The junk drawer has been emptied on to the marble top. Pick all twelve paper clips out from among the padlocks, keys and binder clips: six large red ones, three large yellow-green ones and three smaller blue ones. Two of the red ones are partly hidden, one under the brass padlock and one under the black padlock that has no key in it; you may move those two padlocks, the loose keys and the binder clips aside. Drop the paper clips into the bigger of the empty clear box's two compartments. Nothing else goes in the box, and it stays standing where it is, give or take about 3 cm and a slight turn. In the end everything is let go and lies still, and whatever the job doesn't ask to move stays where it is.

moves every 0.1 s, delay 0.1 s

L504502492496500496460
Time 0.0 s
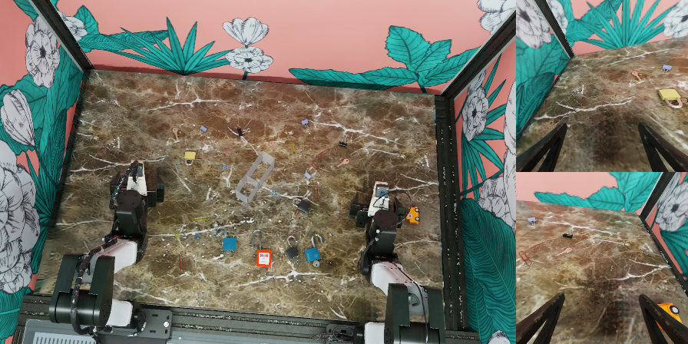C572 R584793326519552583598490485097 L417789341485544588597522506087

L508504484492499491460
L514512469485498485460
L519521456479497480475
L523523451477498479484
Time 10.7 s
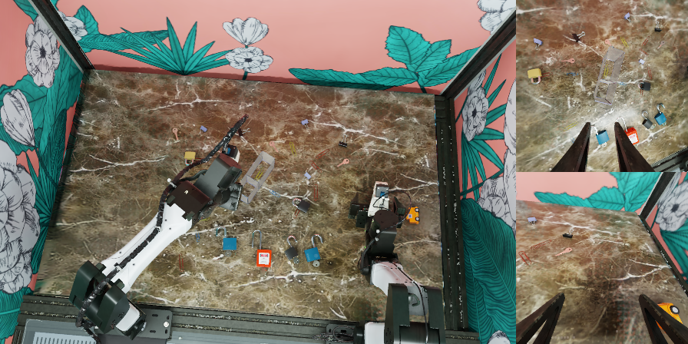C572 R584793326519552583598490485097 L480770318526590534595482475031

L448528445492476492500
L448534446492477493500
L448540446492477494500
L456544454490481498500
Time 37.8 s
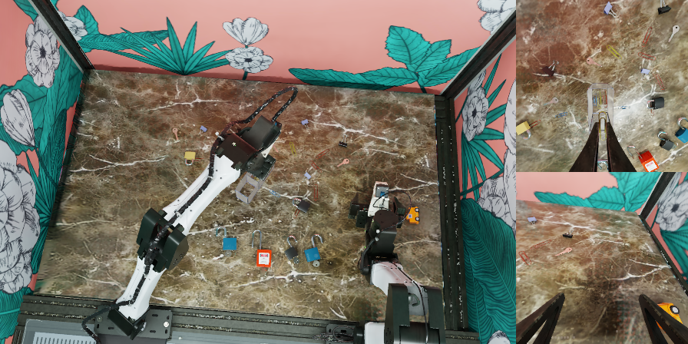C572 R584793326518552583598490485097 L503780345520596522583495445009

L500487504505498500500
L501487503504499499500
L502487502503499498500
L502487502503500498500
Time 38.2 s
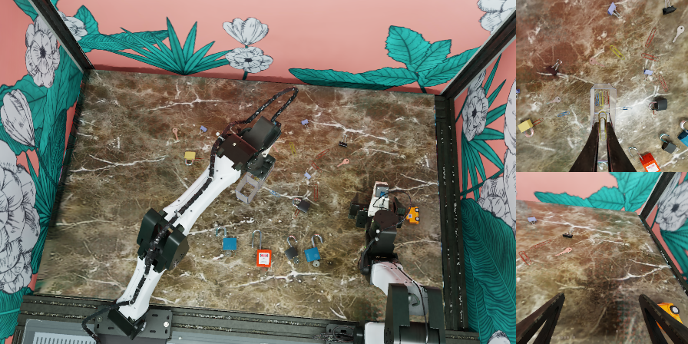C572 R584793326518552583598490485097 L502780345518596523584497446009

L501488502503500498500
L501489502503500498500
L501494501
L501500500
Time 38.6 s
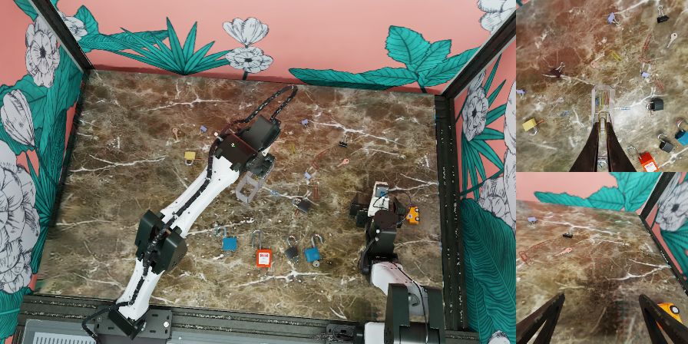C572 R584793326518552583598490485097 L502776346520594527584497446009

L500505499
L499507498
L499507499
L499506499
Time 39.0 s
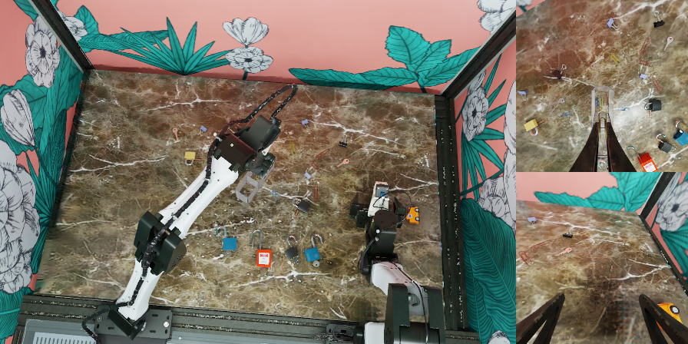C572 R584793326518552583598490485097 L502776346520594527584497446009

L500504500
L500503500
L500503500
L500503500
L500503500
L500503500499500501523
L500503500499500501523
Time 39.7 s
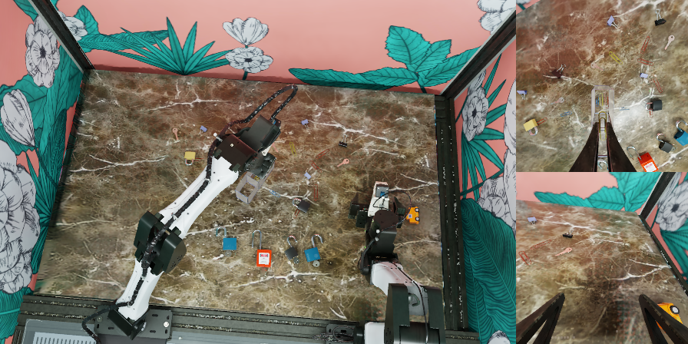C572 R584793326518552583598490485097 L502776346520594527584497446017

L500503500499500500514
L500503500
L500503500
L500503500
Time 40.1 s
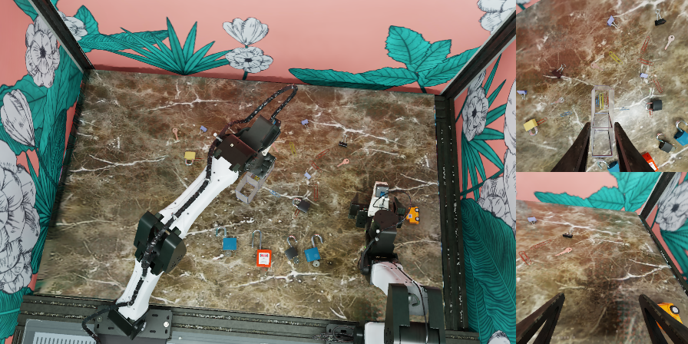C572 R584793326518552583598490485097 L502776346520594527584497446031

L498487501498487494500
L496470501497473488500
L488468502495463486500
L481470502493458486500
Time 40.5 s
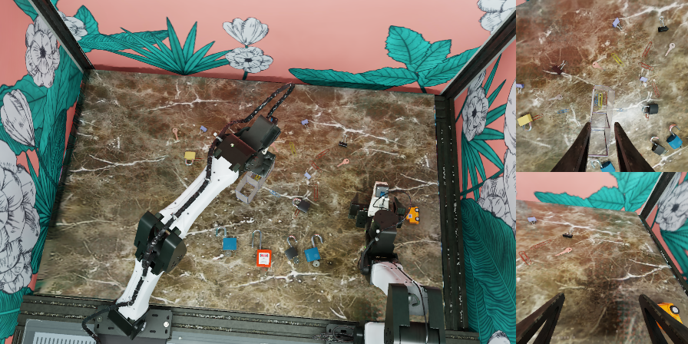C572 R584793326518552583598490485097 L502775346520594527594489466031

L475472502492456486500
L470474503491454486500
L462493506487446488500
L455513506482438490500
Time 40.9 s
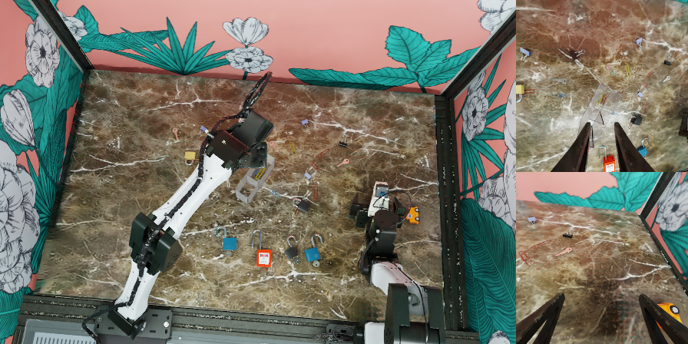C572 R584793326518552583598490485097 L496772348519594528598479506031

L454526507480433491500
L455533508479430492500
L464539509481434493500
L470542510482438494500
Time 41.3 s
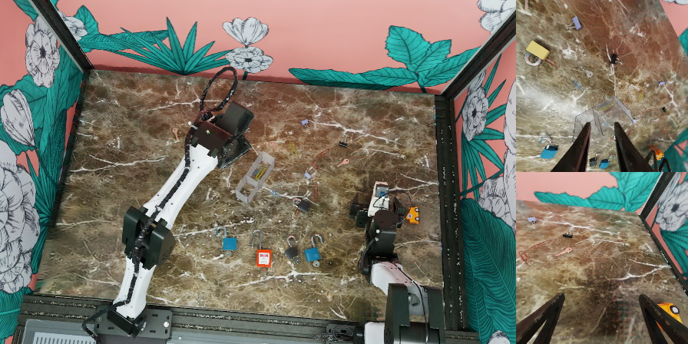C572 R584793326518552583598490485097 L483780352511597521571478567031

L479538509486450496500
L485533508489460497500
L487532497489473500500
L488533489489483502500
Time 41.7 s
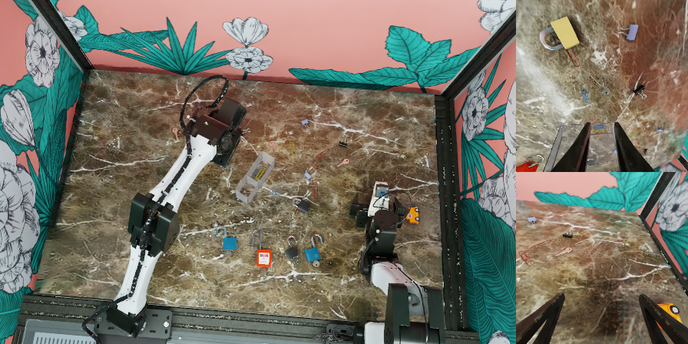C572 R584793326518552583598490485097 L479792356506599514536485592031

L490523488491490502500
L491515489493494502500
L493509493495496501500
L493507493495498501500
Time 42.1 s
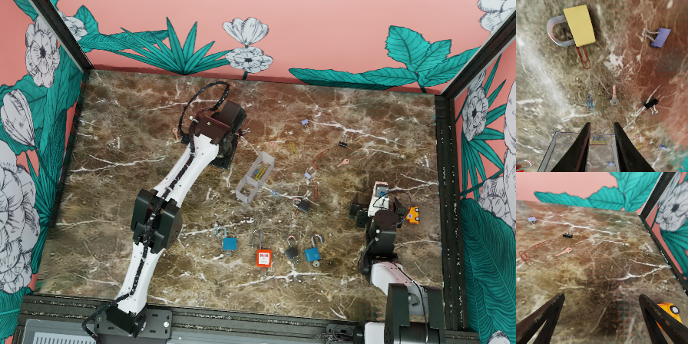C572 R584793326518552583598490485097 L478796355505599510529489595031

L493506493495498501500
L493506493495498501500
L493505493496499501500
L495503494497499501500
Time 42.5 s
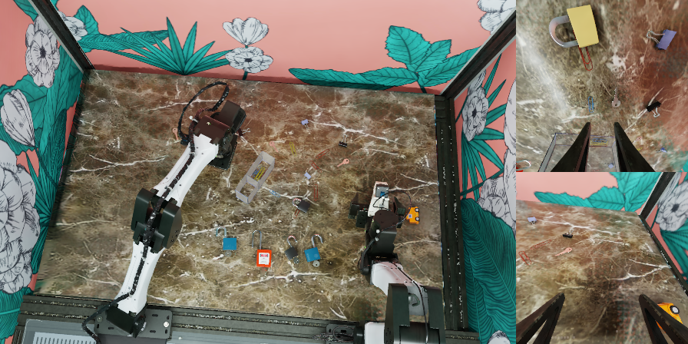C572 R584793326518552583598490485097 L477797354504600508528491596031

L497502495
L499499497
hold
hold
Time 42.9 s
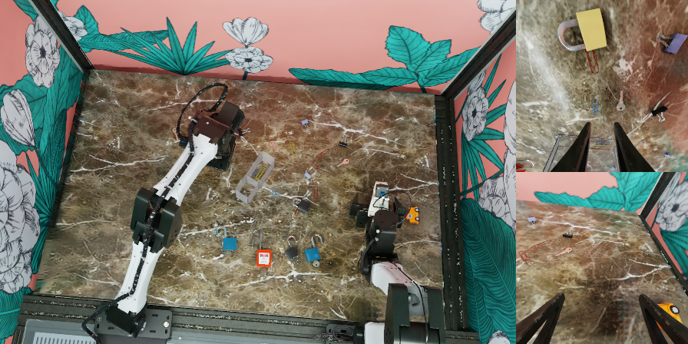C572 R584793326518552583598490485097 L476798353503600506528493596031

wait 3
L501498500
L499503500499500500500
L498508499498500500500
L497515498497500501500
L496522497495500502500
L496524497495500502500
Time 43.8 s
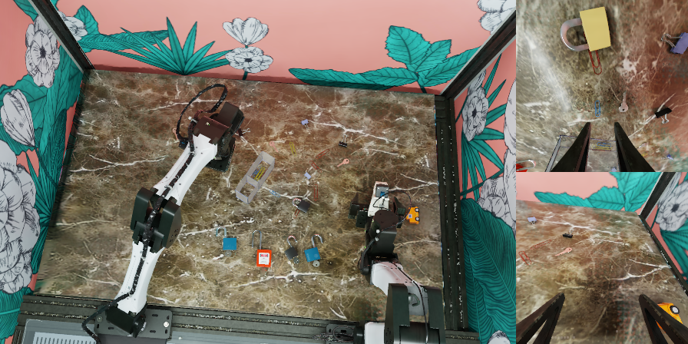C572 R584793326518552583598490485097 L475801352502600503527496596031

L497524497495501502500
L498518498497501502500
L498514499
L499511499
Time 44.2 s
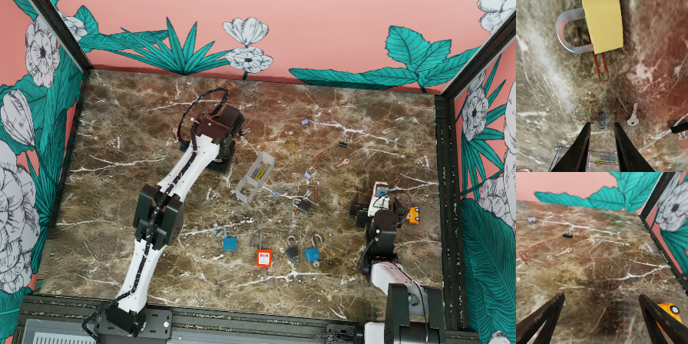C572 R584793326518552583598490485097 L475805351501600500527500596031

L499509500
L500507502
L500506503
L500506503
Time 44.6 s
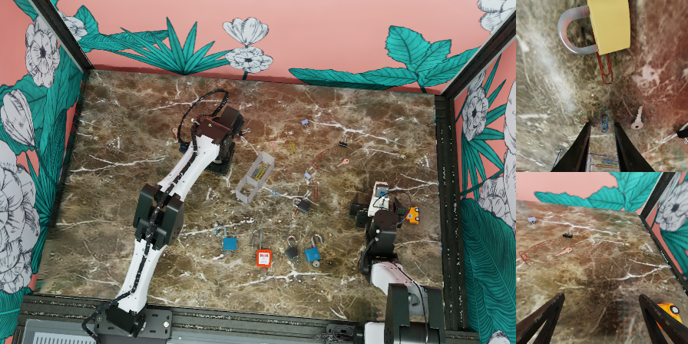C572 R584793326518552583598490485097 L474806350501600499527500596031

L500506503
L500506502
L500505502
L500503502
L500503502
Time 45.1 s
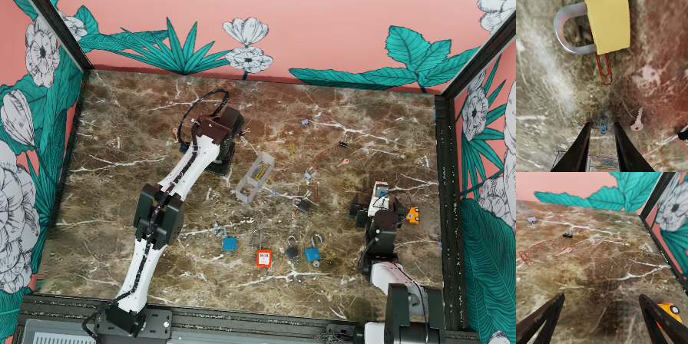C572 R584793326518552583598490485097 L475806351501600499528500596031

L500503502
L500503502
L500503502
L500503502
L500503501
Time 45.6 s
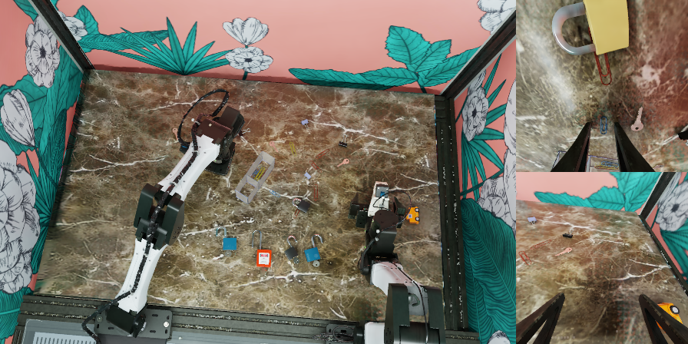C572 R584793326518552583598490485097 L475806351500600499528501596031

L500503501
L499503501
L499503500
L499503500499500501475
L499503500499500501475
L499503500499499500489
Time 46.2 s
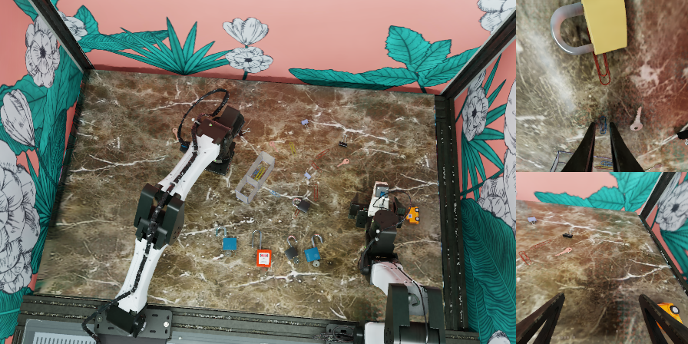C572 R584793326518552583598490485097 L475806351501600500528500596007

L498503498
L499503498
L498503497
L502488503504514499500
L506473510510528497500
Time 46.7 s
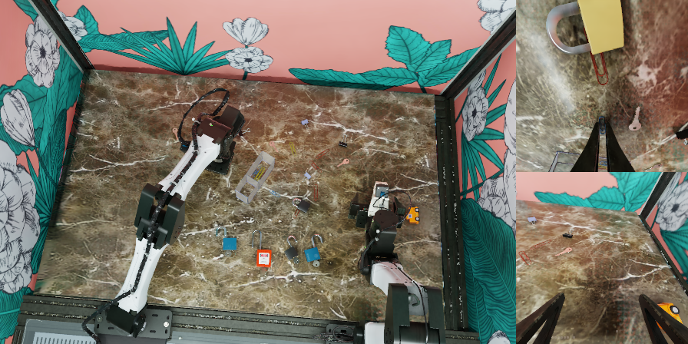C572 R584793326518552583598490485097 L475806351501600500533500594007

L511456510516550498500
L516440510520567498500
L525423507524573499500
L532407504527574499500
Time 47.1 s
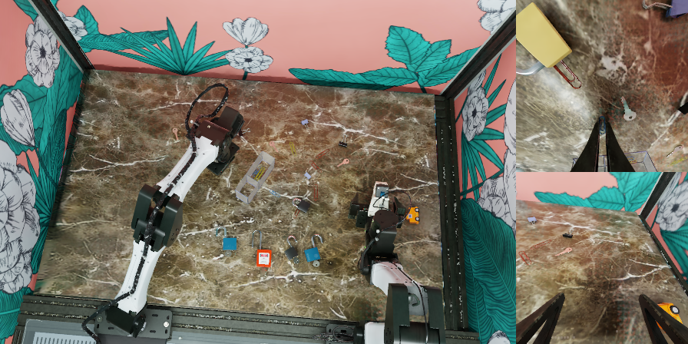C572 R584793326518552583598490485097 L477800353505599510579490561007

L544397501531574500500
L552394498534574502500
L555407494532570503500
L555416492531565504500
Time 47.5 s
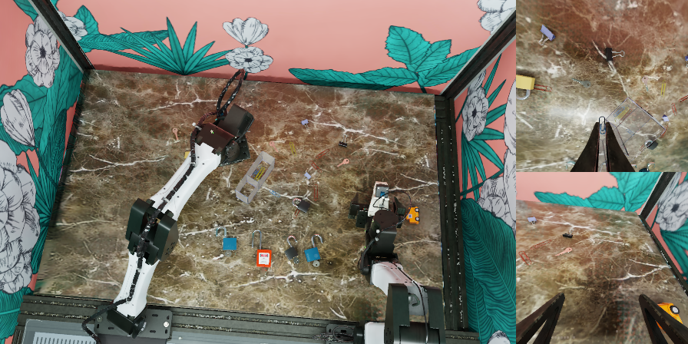C572 R584793326518552583598490485097 L489783352515596524599485501007

L549442491524553504500
L544462490519543504500
L525482486509529505500
L509499484501518506500
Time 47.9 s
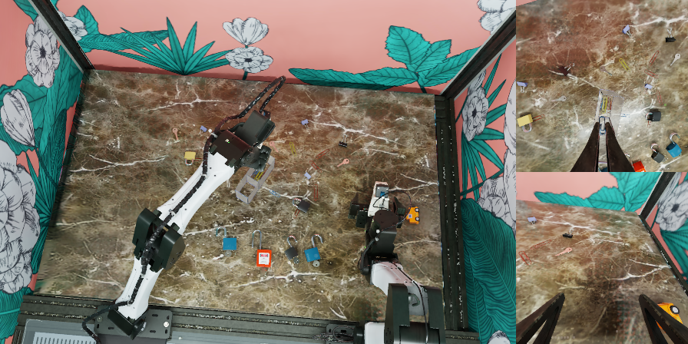C572 R584793326518552583598490485097 L502778348521594527588495452007

L502499488500510505500
L500492491500505502500
L501484494502503500500
L503479496503503498500
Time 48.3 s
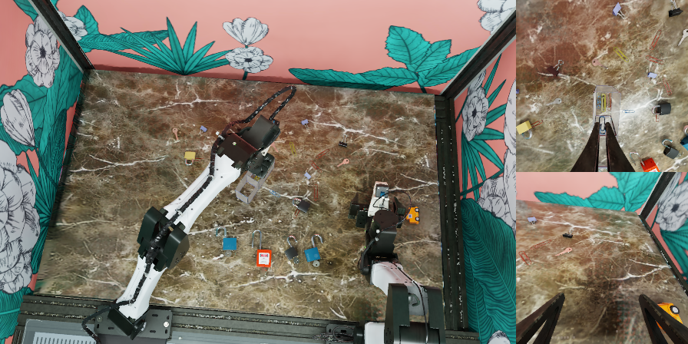C572 R584793326518552583598490485097 L501782347518595524585497448008

L504479496503502498500
L504479496503502498500
L504479496503501497500
L504479498503501497500
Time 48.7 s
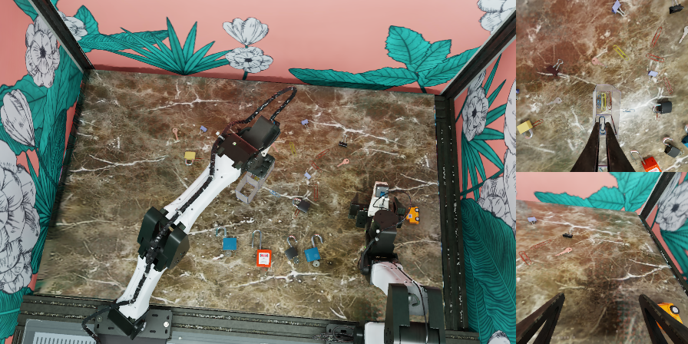C572 R584793326518552583598490485097 L502782346517596523585498447008

L503480499503501497500
L502481500503500497500
L502486501503500497500
L502492502
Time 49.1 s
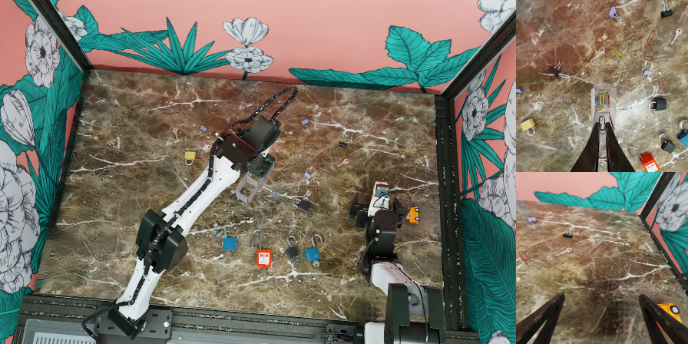C572 R584793326518552583598490485097 L502777345519595526584497446008

L502498501
L502503501
L502504501
L502504501
L501504501
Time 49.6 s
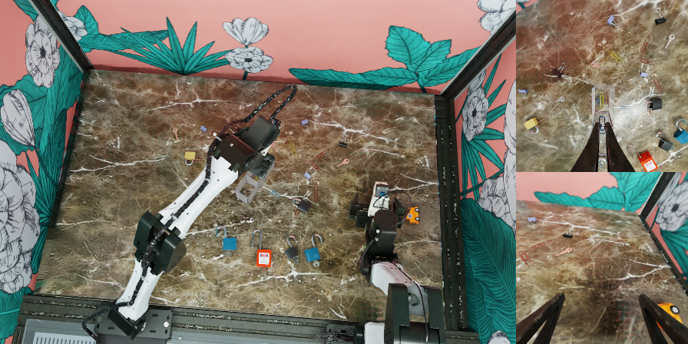C572 R584793326518552583598490485097 L502776346520594527584497446008

L501504500
L500504500
L500505499
L499505499
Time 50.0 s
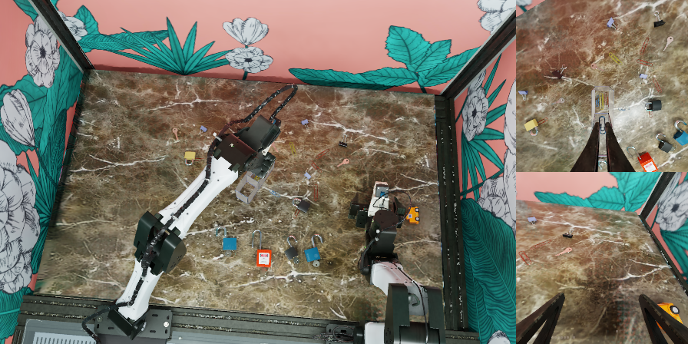C572 R584793326518552583598490485097 L502776346520594527584497446008

L499504499
L499503500
hold
hold
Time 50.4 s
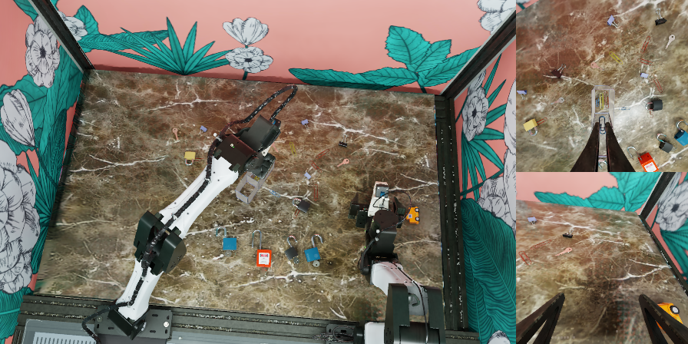C572 R584793326518552583598490485097 L502777346520594527584497446008

L500501500499500501525
L500501500499500501525
L500501500499500501514
L500503500
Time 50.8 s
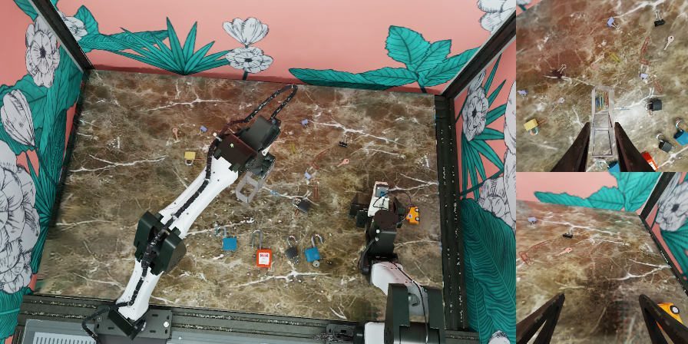C572 R584793326518552583598490485097 L503776346521594527584497446032

L499505499
L499505499
L494487500504510502500
L490468502510521503500
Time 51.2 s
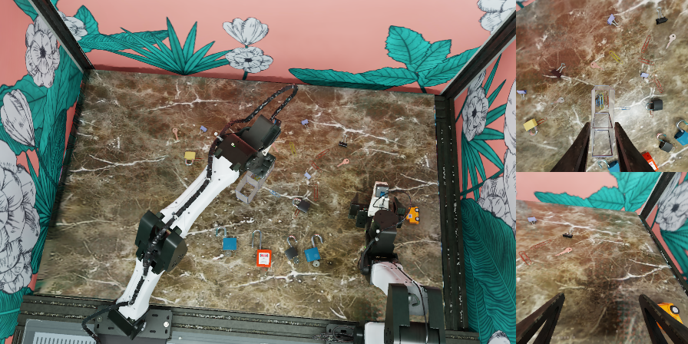C572 R584793326518552583598490485097 L502777346519595526582499443032

L470465507513534509500
L452464511514543514500
L435477517511544517500
L428494520507542519500
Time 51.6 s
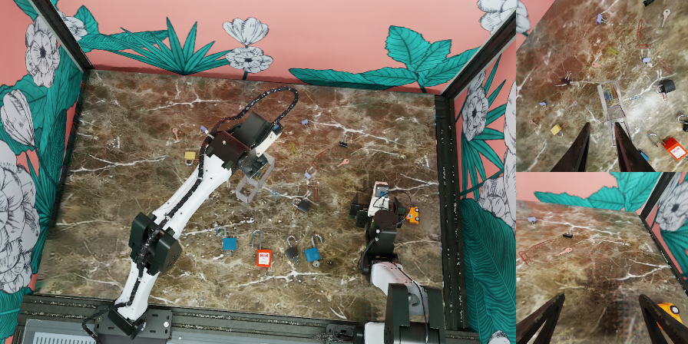C572 R584793326518552583598490485097 L489772350517595528556514418032

L432519516501542520500
L437534513497542520500
L447536516496540517500
L452539520496537514500
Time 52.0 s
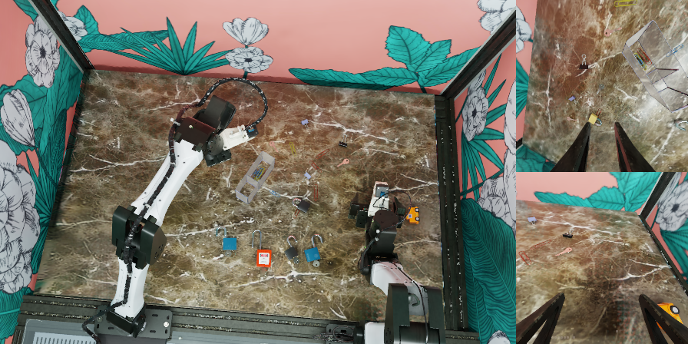C572 R584793326518552583598490485097 L469780356509597521521519404032

L463542518494530511500
L471539515494525508500
L482535503493518505500
L487536491491512505500
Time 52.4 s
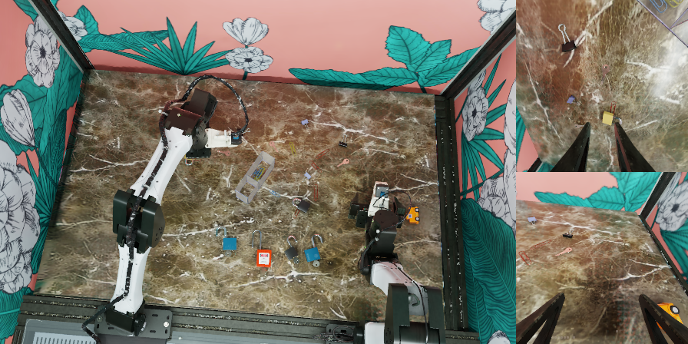C572 R584793326518552583598490485097 L461793360504599512498512401032

L492524489493507503500
L494515491495504502500
L495508495497502501500
L496505497
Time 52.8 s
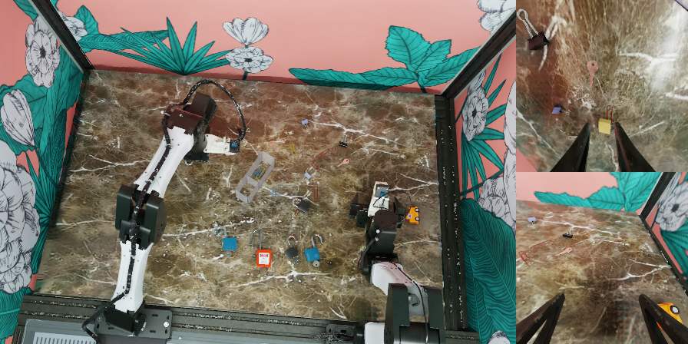C572 R584793326518552583598490485097 L460797359503600508493509401032

L496505497
L496505497
L496504497
L497504498
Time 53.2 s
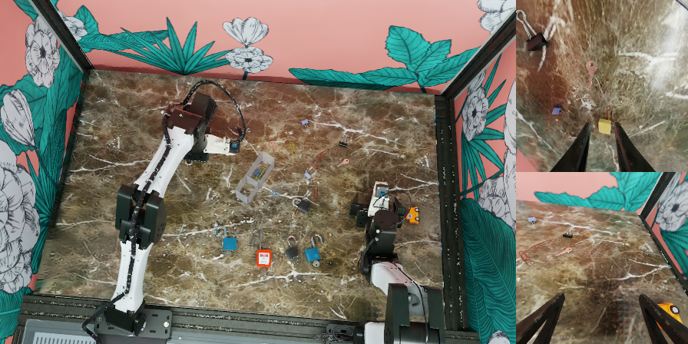C572 R584793326518552583598490485097 L460798358502600508492508401032

L497502499
hold
hold
hold
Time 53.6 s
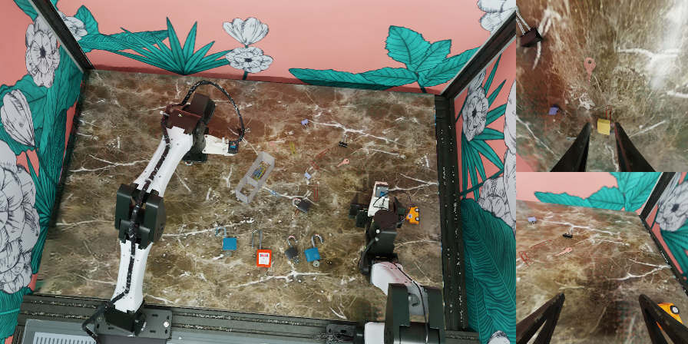C572 R584793326518552583598490485097 L459798359502600507493507401032

hold
L500505499499500500500
L499510498498500500500
L498517497496500501500
L498522495495500501500
L499520496495500501500
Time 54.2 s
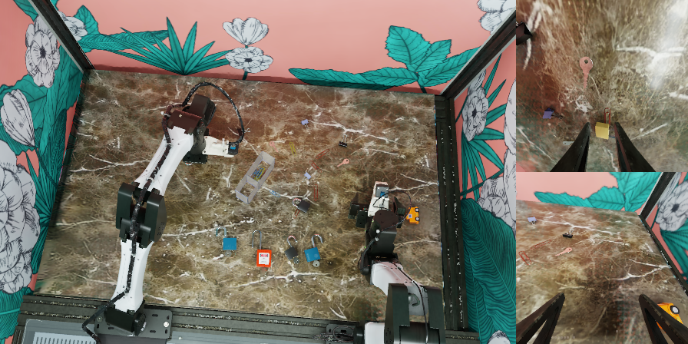C572 R584793326518552583598490485097 L458804357501600503493503400032

L499514497497500501500
L500508498
L500505499499500500500
L500504499
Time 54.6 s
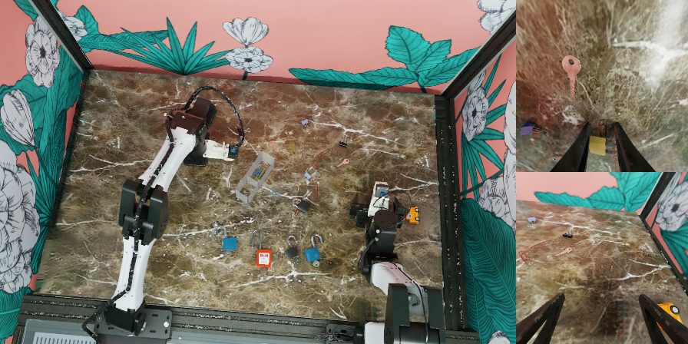C572 R584793326518552583598490485097 L458806357500600501493501400032

L500504499
L500504499
L500504499
L500504499
L500504499
L500504499
L500504499
L500504499
L500504499
L500504499
L500504499
L500504498
L500503498499500500475
L500504498499500500475
L500503499499500500488
L499503499
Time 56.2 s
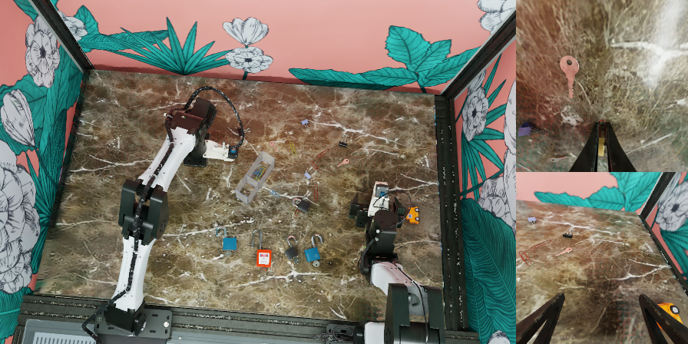C572 R584793326518552583598490485097 L458806356500600500493500400009

L500503499
L500503499
L504501501500501500500
L509498503502502500500
L516488505504502499500
L522479506507503498500
L528470506508493496500
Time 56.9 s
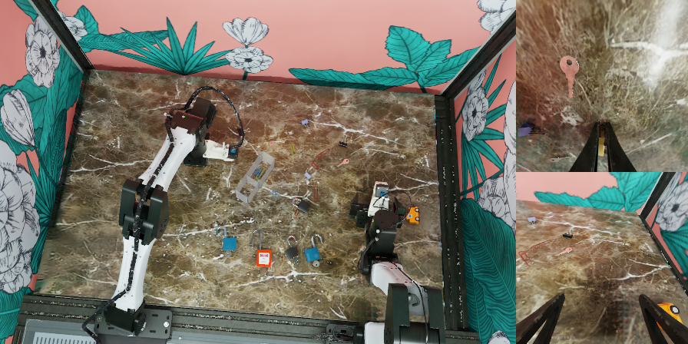C572 R584793326518552583598490485097 L459806357500600501492501400009

L534462504510485495500
L538446503512471492500
L539432504514461489500
L543412504516454485500
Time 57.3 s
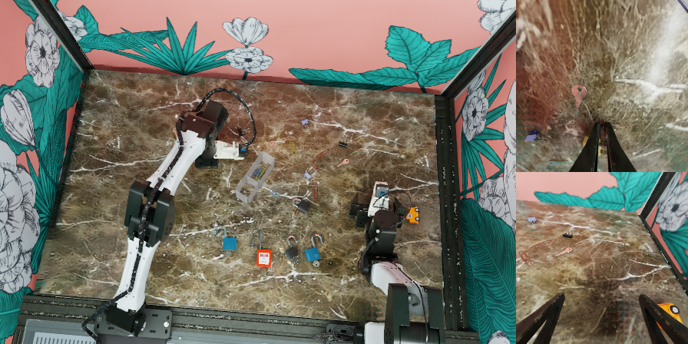C572 R584793326518552583598490485097 L469804355502600505516504401009

L547396504518450481500
L552389501518449477500
L555391495516449475500
L557407489511454474500
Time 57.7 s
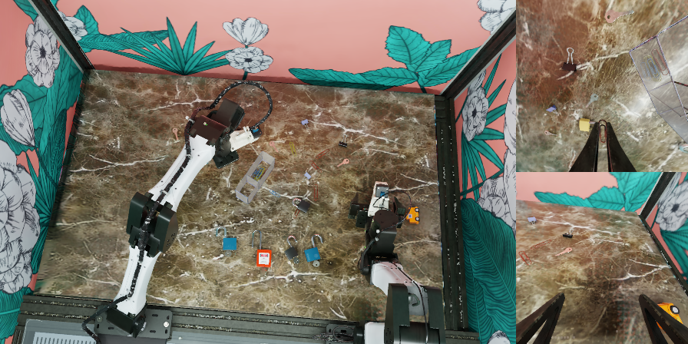C572 R584793326518552583598490485097 L482786355510598519554510416009

L559421486508459475500
L554445486505468479500
L549461489503475483500
L530484491500483491500
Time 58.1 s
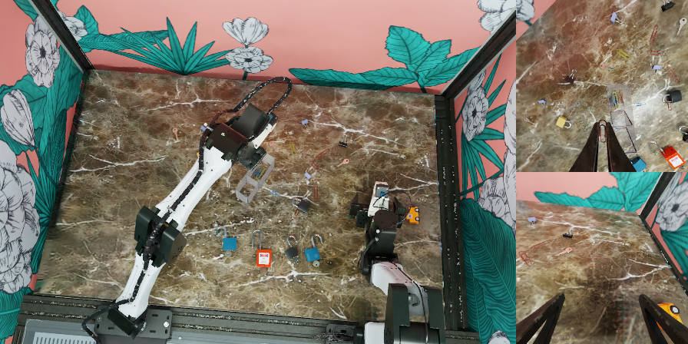C572 R584793326518552583598490485097 L501775350520594526579500439009

L515502493497488496500
L504501495498492499500
L502490497501495498500
L503479500503497497500
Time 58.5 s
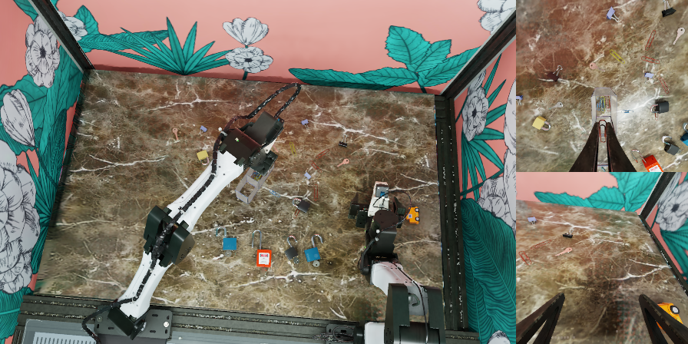C572 R584793326518552583598490485097 L503782348517596522583498445009

L503474502505497496500
L504473502505498496500
L504473502505498496500
L503473503505499497500
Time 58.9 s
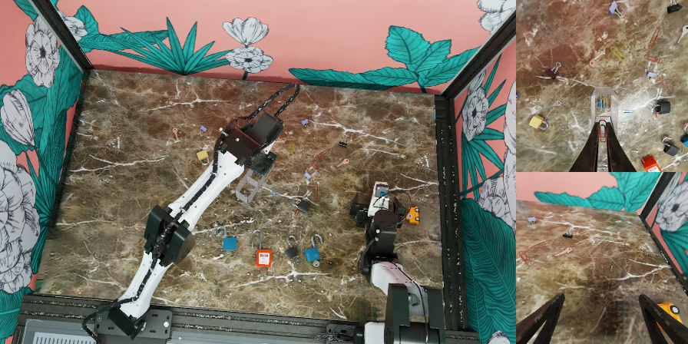C572 R584793326518552583598490485097 L503782348517596522584497446009

L503475502505499497500
L502479501504500498500
L501487499
L500491499
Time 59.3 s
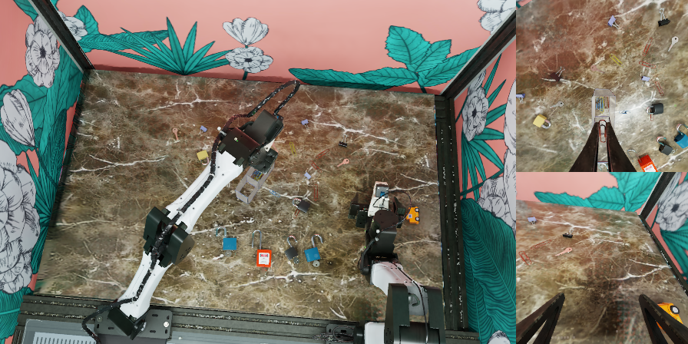C572 R584793326518552583598490485097 L504777348519595524584497446009

L500494500
L499496500
L499498501
hold
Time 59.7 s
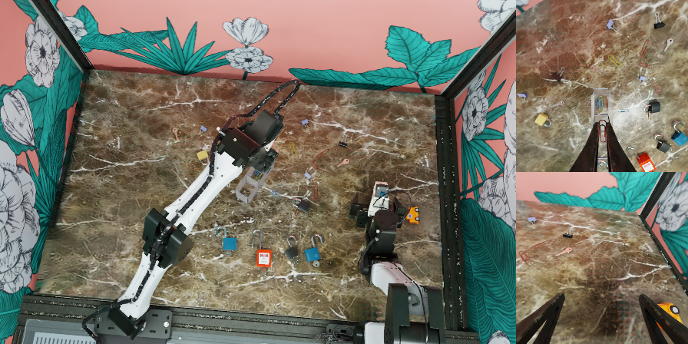C572 R584793326518552583598490485097 L504775348520595525584497446009

hold
hold
R500500500500500500460 L500500501501500500521
R500500500500500500460 L500500501501500500521
